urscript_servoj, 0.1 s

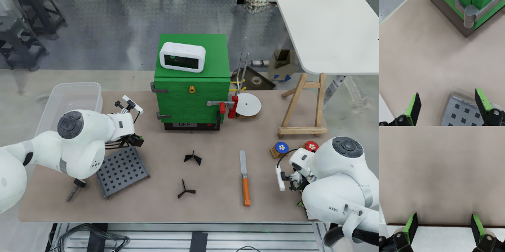R joints 20 -34 -17 -173 -16 139 -74, 290 -381 1, 0 1 -100, 100 3 0, 86. L joints -17 -17 -3 -156 -1 171 15, 482 227 100, 48 -18 -86, -55 -82 -13, 87. Camera 1 -1 867, 56 1 -83, 1 -100 -1
servoj([0.3438, -0.5980, -0.2991, -3.0208, -0.2725, 2.4287, -1.2858]) # right
rq_move(2) # right
servoj([-0.2982, -0.2937, -0.0454, -2.7210, -0.0092, 2.9816, 0.2628]) # left
rq_move(1) # left

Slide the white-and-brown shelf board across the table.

servoj([0.3323, -0.6030, -0.3079, -3.0229, -0.2818, 2.4274, -1.2979]) # right
rq_move(0) # right
